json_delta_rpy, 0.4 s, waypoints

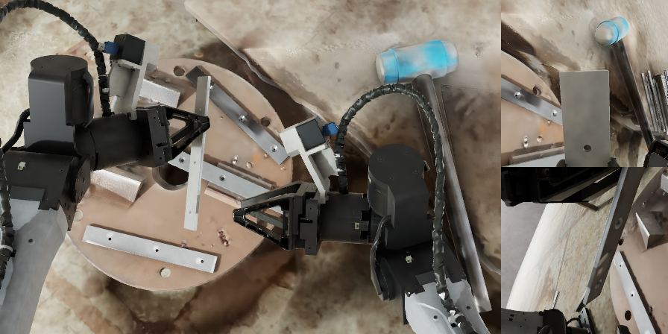R 264 4 210, 10 98 -18, 46 -21 -86, 39. L 370 67 216, 35 -79 -50, -28 -60 75, 23. Camera 87 0 1049, 27 0 -96, 0 -100 0

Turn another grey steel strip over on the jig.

{"right": {"position": {"x": -12.2, "y": 18.8, "z": -10.8}, "rotation": {"roll": -15.3, "pitch": -8.7, "yaw": 8.1}, "grip": 0.43}, "left": {"position": {"x": 23.1, "y": 38.0, "z": -26.2}, "rotation": {"roll": 23.2, "pitch": 6.2, "yaw": -1.2}, "grip": 0.00}}
